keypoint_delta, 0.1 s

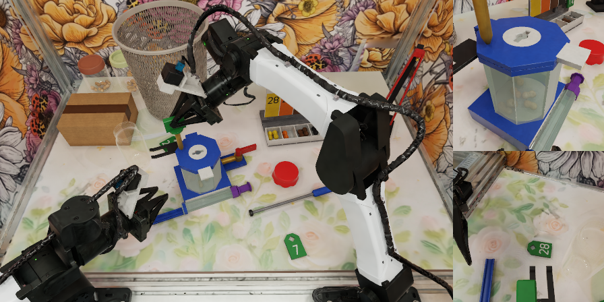R -122 470 438, -81 51 -28, -34 -1 94, 11. L -168 577 317, 59 32 74, 78 0 -62, 31. Camera 721, -3 80 60, 100 3 0

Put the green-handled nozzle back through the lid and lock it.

R538495495495495507502496487 L500500500496500503504500497
